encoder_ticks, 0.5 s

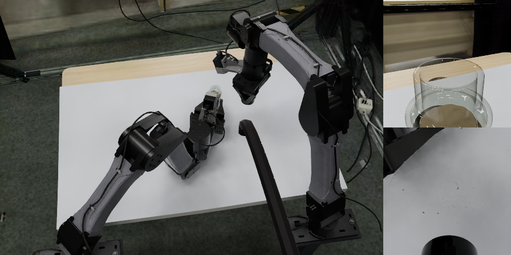R joints 21 113 109 -87 1 -28, 346 -180 150, -2 -1 -100, 75 -67 -1, 41. L joints -53 145 69 78 -30 0, 414 -98 44, 92 -40 3, -40 -92 0, 41. Camera -343 84 1043, 56 -8 -83, -14 -99 1
2282,3333,3292,1058,2057,1731,41,1445,3698,2838,2935,1706,2050,41

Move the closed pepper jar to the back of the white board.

2313,3412,3392,1047,2055,1769,0,1320,3722,2922,2875,1466,2061,0
